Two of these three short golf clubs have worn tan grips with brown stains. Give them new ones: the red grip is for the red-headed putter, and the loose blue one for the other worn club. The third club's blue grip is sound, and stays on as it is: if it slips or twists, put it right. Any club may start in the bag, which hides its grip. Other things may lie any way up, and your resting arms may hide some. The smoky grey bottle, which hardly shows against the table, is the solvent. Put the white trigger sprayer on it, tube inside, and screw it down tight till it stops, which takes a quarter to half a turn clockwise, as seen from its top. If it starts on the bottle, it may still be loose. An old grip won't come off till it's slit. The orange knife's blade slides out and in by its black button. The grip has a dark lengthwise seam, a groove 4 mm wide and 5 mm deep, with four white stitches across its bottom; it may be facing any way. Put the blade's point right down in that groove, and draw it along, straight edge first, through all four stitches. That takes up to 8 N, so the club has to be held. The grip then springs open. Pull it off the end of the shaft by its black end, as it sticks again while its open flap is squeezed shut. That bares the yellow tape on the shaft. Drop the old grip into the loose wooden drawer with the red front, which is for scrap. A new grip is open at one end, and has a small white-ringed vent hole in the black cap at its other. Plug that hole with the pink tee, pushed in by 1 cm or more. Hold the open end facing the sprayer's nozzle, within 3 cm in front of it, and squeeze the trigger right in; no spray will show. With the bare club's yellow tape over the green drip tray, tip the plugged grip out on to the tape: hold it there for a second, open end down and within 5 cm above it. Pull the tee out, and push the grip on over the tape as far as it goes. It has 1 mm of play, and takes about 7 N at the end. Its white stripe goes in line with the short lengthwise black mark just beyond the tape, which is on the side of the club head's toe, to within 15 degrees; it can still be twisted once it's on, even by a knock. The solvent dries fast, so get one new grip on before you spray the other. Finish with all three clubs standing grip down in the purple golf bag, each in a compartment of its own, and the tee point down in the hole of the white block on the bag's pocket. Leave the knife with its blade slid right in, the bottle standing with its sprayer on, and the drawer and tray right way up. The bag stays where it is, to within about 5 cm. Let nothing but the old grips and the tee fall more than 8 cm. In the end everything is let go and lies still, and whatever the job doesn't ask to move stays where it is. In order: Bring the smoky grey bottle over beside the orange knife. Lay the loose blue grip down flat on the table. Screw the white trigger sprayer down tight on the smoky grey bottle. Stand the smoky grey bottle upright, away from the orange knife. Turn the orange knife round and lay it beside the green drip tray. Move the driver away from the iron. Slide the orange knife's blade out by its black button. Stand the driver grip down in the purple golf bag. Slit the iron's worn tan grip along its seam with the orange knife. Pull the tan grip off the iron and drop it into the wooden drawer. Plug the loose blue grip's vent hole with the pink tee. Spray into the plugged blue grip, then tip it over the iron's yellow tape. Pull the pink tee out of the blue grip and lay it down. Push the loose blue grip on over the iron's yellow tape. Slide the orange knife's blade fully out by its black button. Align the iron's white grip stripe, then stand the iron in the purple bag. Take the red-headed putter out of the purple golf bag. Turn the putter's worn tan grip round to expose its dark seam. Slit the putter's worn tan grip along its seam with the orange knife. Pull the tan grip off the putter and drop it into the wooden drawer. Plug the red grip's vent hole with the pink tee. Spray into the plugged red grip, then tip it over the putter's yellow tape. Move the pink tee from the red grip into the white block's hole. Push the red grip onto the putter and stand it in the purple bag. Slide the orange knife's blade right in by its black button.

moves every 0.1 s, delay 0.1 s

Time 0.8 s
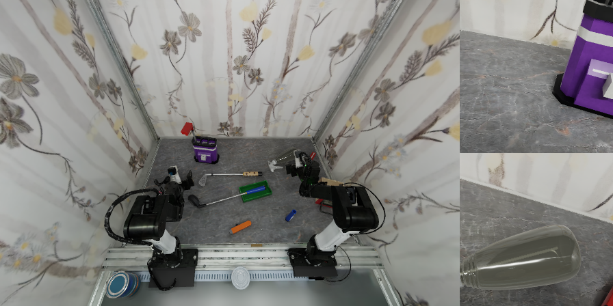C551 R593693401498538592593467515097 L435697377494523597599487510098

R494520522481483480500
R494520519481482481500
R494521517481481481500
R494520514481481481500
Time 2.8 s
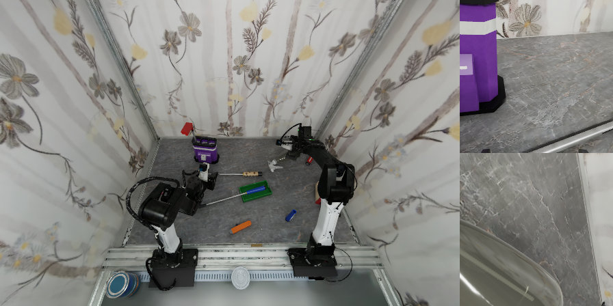C551 R592696422493580559520443580097 L481699381545523586589488456050

R497513490487485488500 L550494493505518501500
R497513489487485488500 L550495490505518501500
R498513488487485488500 L549495489505518501500
R498514488488489491500 L534494493504513500500
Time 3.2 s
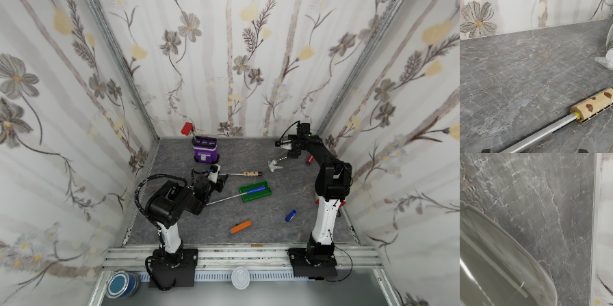C551 R592696422496585553504447585097 L496699377560522577580489441050

R498513487488489492500 L534494492505513500500
R498513486488488491500 L537495489505514500500
R497512487487486490500 L545496485505517500500
R497512488489489493500 L535495488504514500500
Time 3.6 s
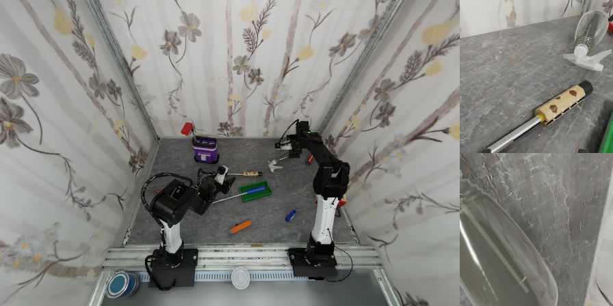C551 R592696421498588548491453588097 L507700373569522569572490431050

R497512486488488493500 L533495487505513499500
R498513483487487492500 L535496485505514499500
R498511484486486491500 L543498480504517500500
R497512485488489493500 L534495484504513500500
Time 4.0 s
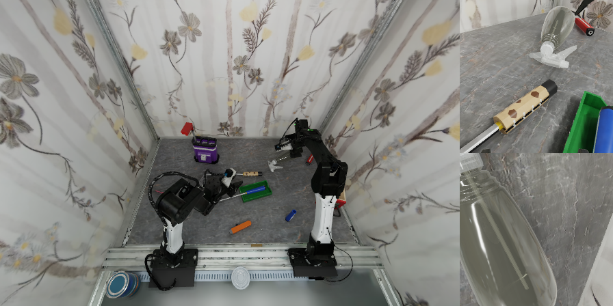C551 R592695420499590543478458588097 L517700368578521559562491422050

R497513485489491495500 L532494483505513499500
R497514484489492495500 L533499481504514500500
R498512486490492496500 L540501476504516500500
R498511488491494497500 L531498481504513499500
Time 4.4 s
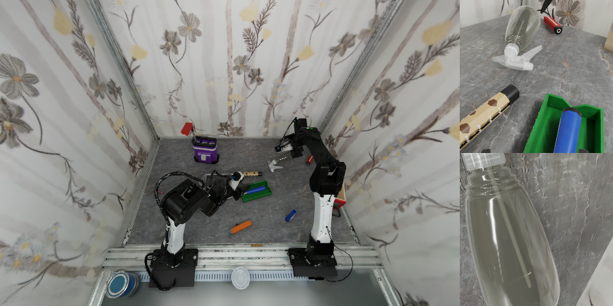C551 R592696419501592538470464588097 L527700362585520549551492414050

R497511488492494497500 L529498480504513499500
R497511488492495497500 L530498477504514499500
R497511488491494497500 L537498473505516499500
R497511489492495498500 L530497477504513498500
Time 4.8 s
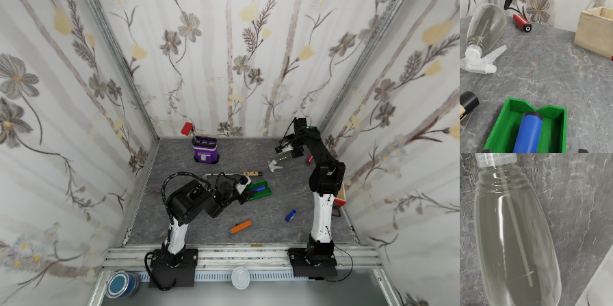C551 R592696418501593536466466588097 L536701355591519538540493409050

R498511489492496498500 L528498476504513498500
R498512488492496498500 L527499474504513498500
R498511489492496498500 L533498469505515498500
R497511490493497498500 L527497475504513498500
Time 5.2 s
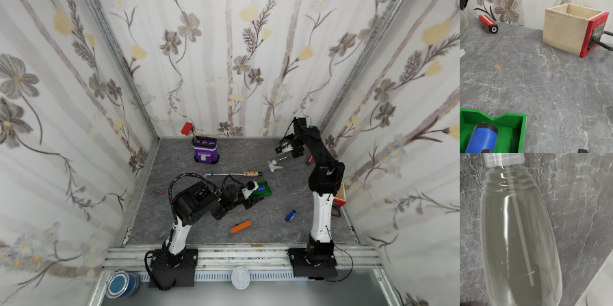C551 R592695417502594535463468587097 L544702347595518527528494404050

R497511490493497498500 L525497474504513498500
R497511490493497499500 L525498472504514498500
R497511490493497499500 L527500468504515498500
R498511490493497499500 L523500472504513498500
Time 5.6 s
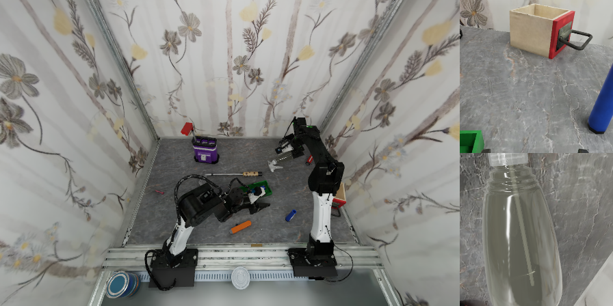C551 R592695417502594535462469587097 L552703339597517515516495401050

R498511490493498499500 L519500475504511498500
R498511490493498499500 L515498480504509498500
R498511491493498499500 L515498481504509498500
R498511491494498499500 L515497481503509497500
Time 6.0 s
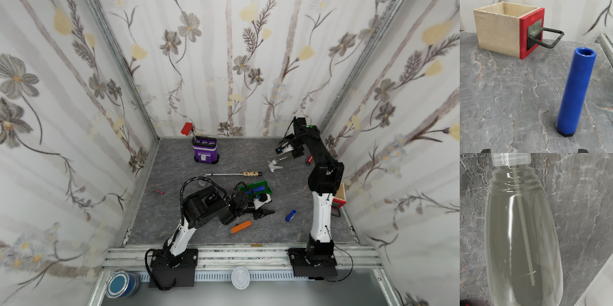C551 R592695417502594534461470587097 L556703332598517506507496400050

R498511491494498499500 L513498484503508498500
R497512491494498499500 L509499489503506498500
R497512491494498499500 L508498491503505498500
R497512491494499500500 L509498491503505498500
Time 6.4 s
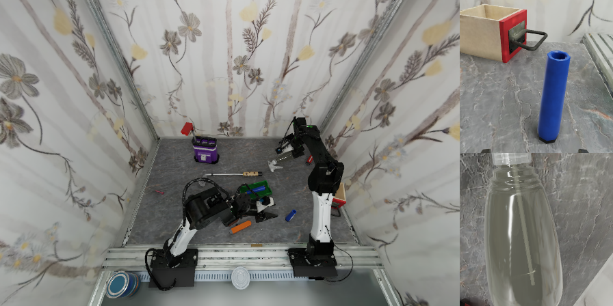C551 R592695417503594534460470587097 L558704328599516501502497400050

R497512491494499500500 L509498490503505498500
R497512491494499500500 L510498489503505498500
R497511491494499500500 L509498490502505498500
R498512491494499500500 L507498493502504498500
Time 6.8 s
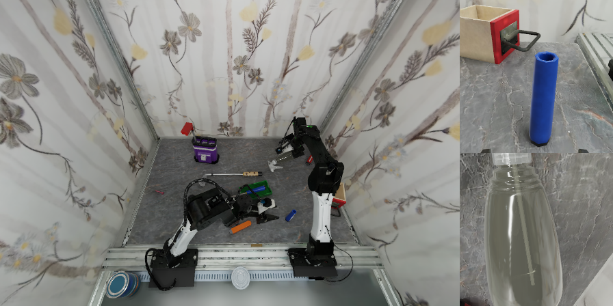C551 R592695417503594534460470587097 L560704326599516499499497400050

R498511491494499500500 L505498495502503498500
R498511492494499500500 L505498497502503498500
R498511492494499500500 L505498497502503498500
R498510492494499500500 L505498497502503498500
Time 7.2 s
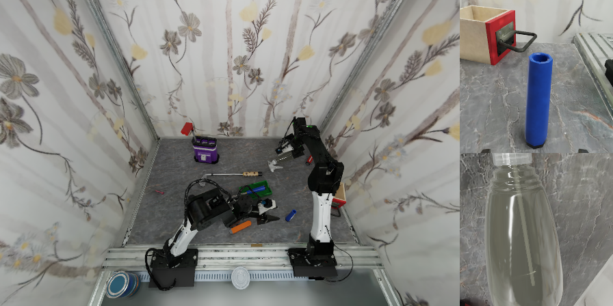C551 R592696417503594533460471587097 L560704325599516498498497400050

R498508493495499500500 L504497497502502498500
R498506494496499500500 L504497498502502498500
R498505494496499500500 L504497498502502498500
R498506495496499500500 L504497498502502498500
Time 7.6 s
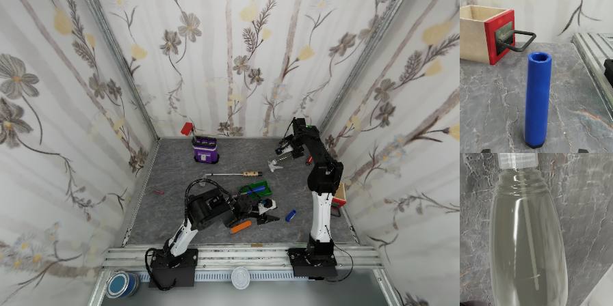C551 R592697416503595532460472587097 L560704325599516498498497400050

R498505495497499500500 L504497498502502498500
R498506495497499500500 L504497498502502498500
R498506494496499500500 L504498498502502499500
R498507493496499500500 L503499497
R498506493496499500500 L501500498
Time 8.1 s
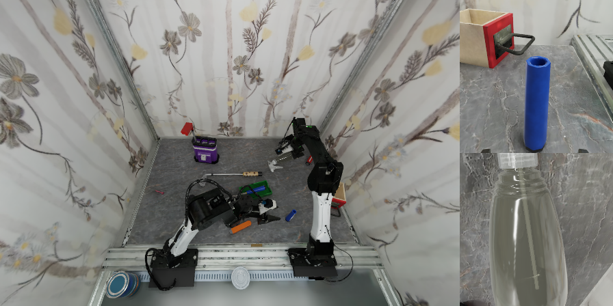C551 R592697416503595532460471587097 L561703325599515497497499400050

R498507493496499500500
R498507493496499500500
R498507493496499500500
R495521496496498500500 L512502499
R493535498497498499500 L524502499501500499500
R492540500498498499500 L528504500
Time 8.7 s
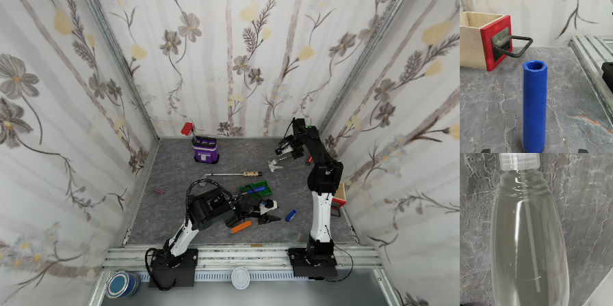C551 R591701416502595530460473588097 L564702324599513495495500400050

R494536505 L525507501
R498526511 L519509503499497503500
R500524513 L517509505498497503500
R501524509 L515509504498497503500
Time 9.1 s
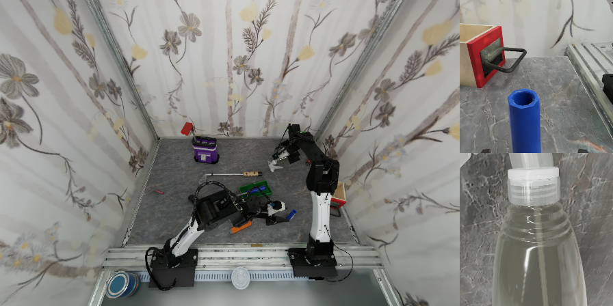C551 R590709417502595531459473587097 L572702323599511493493502400050

R501522504 L510510504498497503500
R501519502 L508510504498497504500
R501516501 L507509504498497503500
R502517501 L508507504498497503500
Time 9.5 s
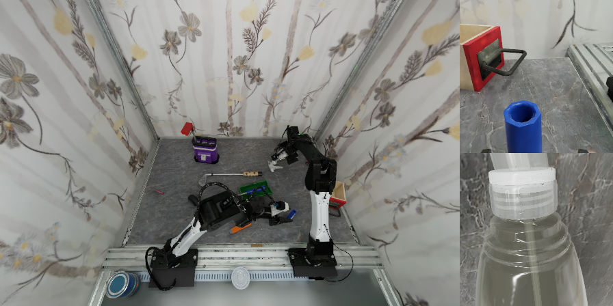C551 R590713419502595532459472587097 L576703323599511493493502400050

R502518500 L508508503498497503500
R502518499497500500500 L507508503498497503500
R502517499497500500500 L507508503498497503500
R502514498 L504508504498497503500
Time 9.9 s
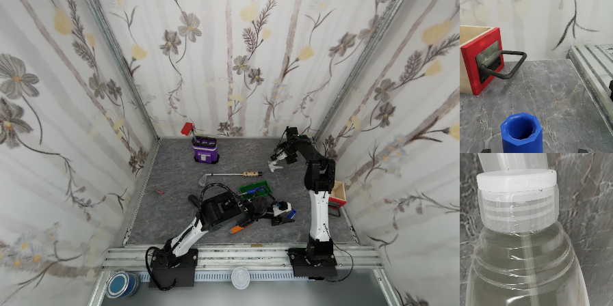C551 R589717420502595532459472587097 L578703323599511493493502400050

R501510498 L502507504498497503500
R501507498 L501507504498497503500
R502507498 L500507504498498503500
R502507498 L500506504498498502500
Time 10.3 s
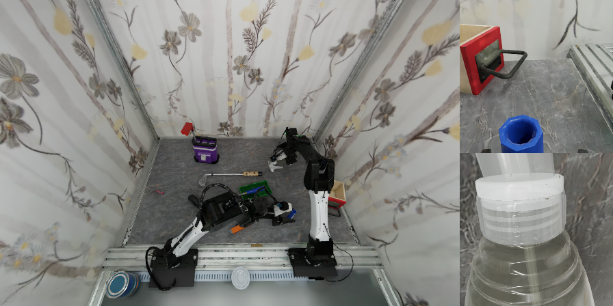C551 R589717420502595531459472587097 L578704323599512494493502400050

R502507498 L501506503498498502500
R501507497 L501506504498497502500
R501507498 L501505504498497502500
R502507498 L500504504498498502500
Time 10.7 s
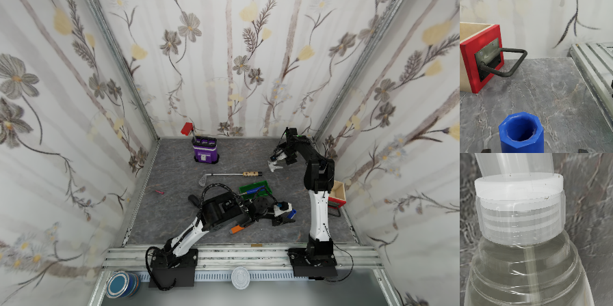C551 R589717420502595531459472587097 L578704323599512494494502400050

R502507497 L500504503498498502500
R502507498 L500504503498498502500
R502507498 L500504504498498502500
R501507497 L500504504498498502500
R501506497 L500504504498498502500
R501507497 L500504504498497502500
R502507497 L501504504498497502500
R502507497 L500504503498498502500
R502507497 L500503503498498502500
R501507497 L500503503
R501507497 L500503503
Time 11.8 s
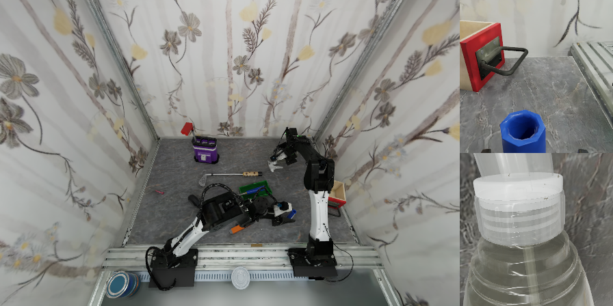C551 R589718420502595531459472587097 L578705323599513494494501400050

R501506497 L500502503
R501506497 L501502503
R501506497 L500502503
R501506497 L500502503
R501506497 L500502503
R501506497 L500502502
R501505497 L500502502
R500504498 L500502503
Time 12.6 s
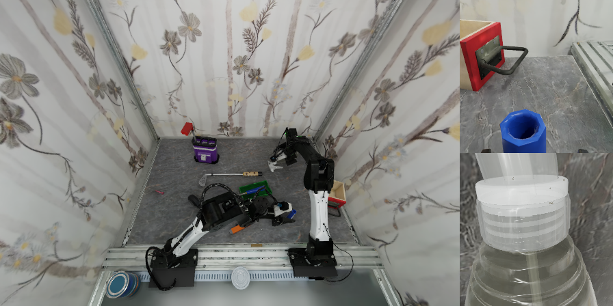C551 R589719420502595531459473587097 L578705323599513494494501400050

R500501498 L500502502
L500502502
L500502503
L500502502
R500499499500500500460 L500502502
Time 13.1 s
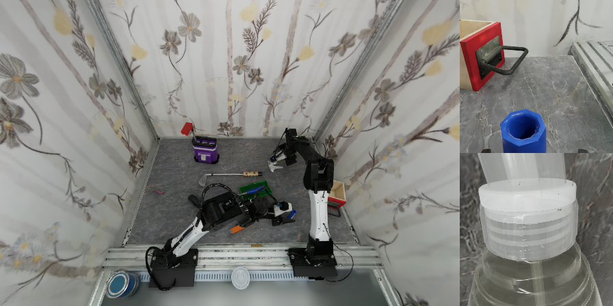C551 R589719420502595530458473587097 L578705323599513494494501400050

R500499500500500500460 L500502502
R500499500500500500460 L500502502
R500499499500500500460 L500502502
R500499500500500500460 L500502502
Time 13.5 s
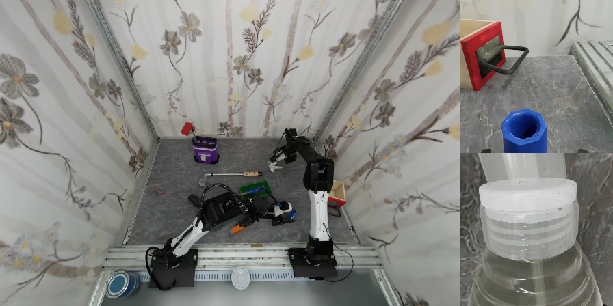C551 R589719420502595530458473587070 L578705324599513495495501400050

R500500500500500500460
R500500499
R500499500
L500499500500500500460
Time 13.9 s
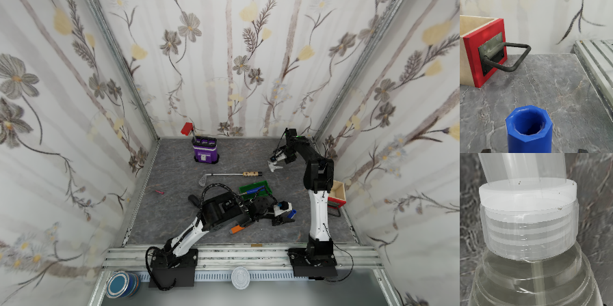C551 R589719420502595530458473587070 L578706324599514496496500400050

L500499500500500500460
L500499500500500500469
L500499500500500499478
L500499499500500499478
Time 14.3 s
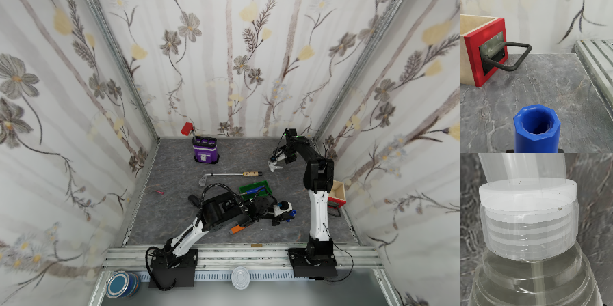C551 R589719420502595530458473587070 L578706324599514496496500400023

L500499499500500500478
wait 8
L501486501498500501490
L502474503495499503490
L503475506489498507490
L504477510485496509490
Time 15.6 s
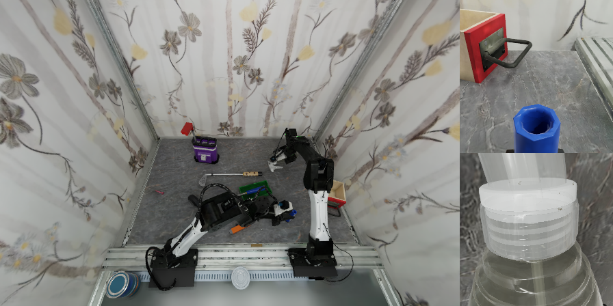C551 R589719420502595530458473587070 L578704324598519496497495400023

L504484513482494510490
L501494514480493513490
L497498514479491514490
L496497513479491514490
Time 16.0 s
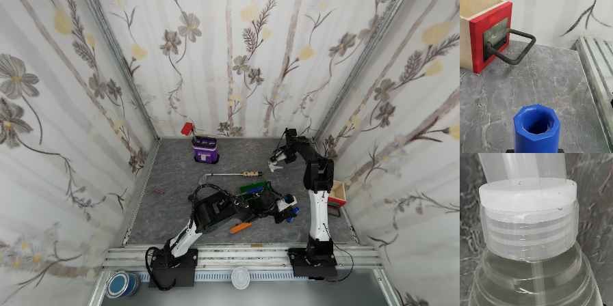C551 R590719420502595530458474587070 L580704326595531496503477403023

L495493514479490514490
L494490515479489513490
L492491516480488513490
L491493516480487513490
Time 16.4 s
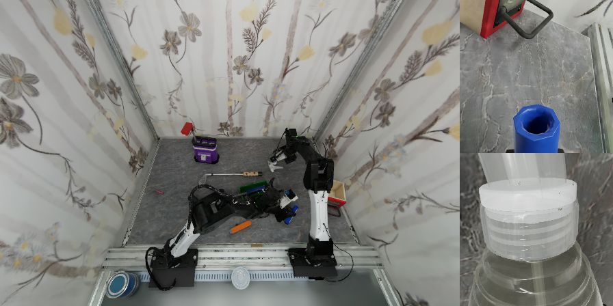C551 R590719420502595530458474587070 L579705327589545496517459410023

L490494515480486514490
L490494514480486514490
L489495512481486514490
L489495512481485514490
